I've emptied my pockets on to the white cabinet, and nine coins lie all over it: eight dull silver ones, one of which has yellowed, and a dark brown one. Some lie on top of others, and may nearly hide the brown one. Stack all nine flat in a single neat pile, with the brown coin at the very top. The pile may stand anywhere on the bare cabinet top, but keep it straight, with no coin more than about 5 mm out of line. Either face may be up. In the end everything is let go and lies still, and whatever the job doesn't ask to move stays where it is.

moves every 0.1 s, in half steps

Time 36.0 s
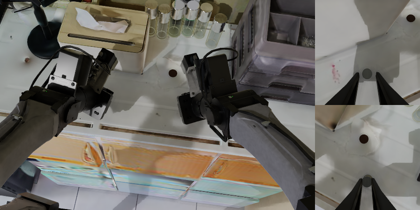C566 R528673330484589544595501532022 L476675335526583549588501452040

R503490507503502496504
R503490507
R506490508504502498490
R506490508
R506490508504502498504
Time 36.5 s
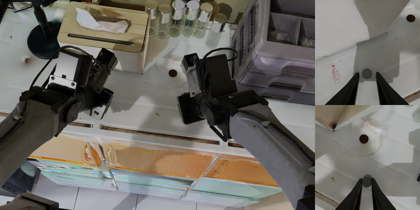C566 R528673330484589544595501532022 L476675335526583549588501452040

R504490509
R503490507504502498490
R504490509
R506490508504502498504
R504490509
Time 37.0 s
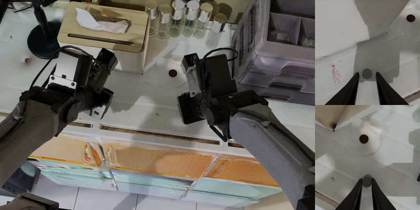C566 R528673330484589544595501532022 L476675335526583549588501452040

R503490507504502498490
R503490507
R506490508504502498504
R506490508
R504490509504502498490
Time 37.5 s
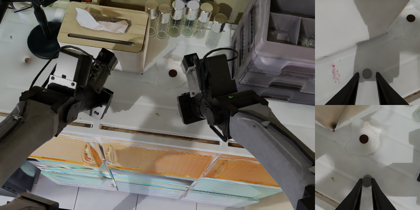C566 R528673330484589544595501532022 L476675335526583549588501452040

R503490507
R503490507504502498504
R504490509
R506490508504502498490
R504490509
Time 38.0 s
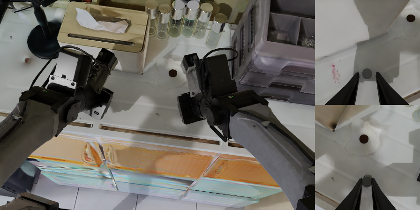C566 R528673330484589544595501532022 L476675335526583549588501452040

R503490507504502498504
R503490507
R504490509504502498490
R506490508
R504490509504502498504
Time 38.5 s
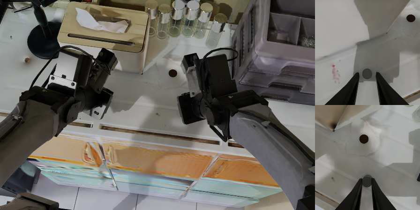C566 R528673330484589544595501532022 L476675335526583549588501452040

R503490507
R503490507504502498490
R506490508
R504490509504502498504
R504490509
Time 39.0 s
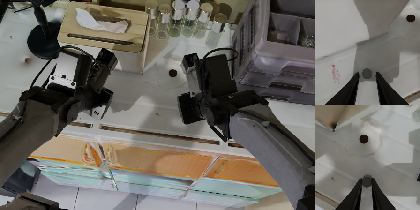C566 R528673330484589544595501532022 L476675335526583549588501452040

R504490509504502498490
R503490507
R506490508504502498504
R503490507
R503490507504502498490
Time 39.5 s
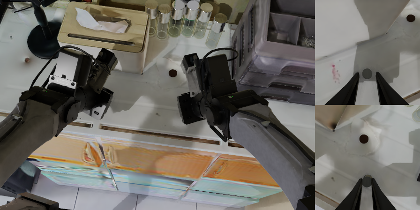C566 R528673330484589544595501532022 L476675335526583549588501452040

R503490507
R503490507504502498504
R504490509
R503490507504502498490
R503490507
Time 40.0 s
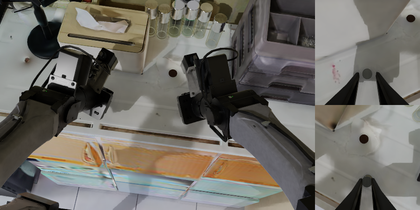C566 R528673330484589544595501532022 L476675335526583549588501452040

R503492507504502498504
R503492507
R503492507504502498490
R503490507
R503490507504502498504
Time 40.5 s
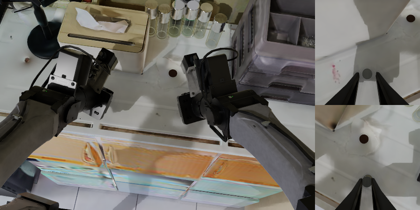C566 R528673330484589544595501532022 L476675335526583549588501452040

R503492507
R503492507502502499490
R503492507
R503492507502502499504
R503490507
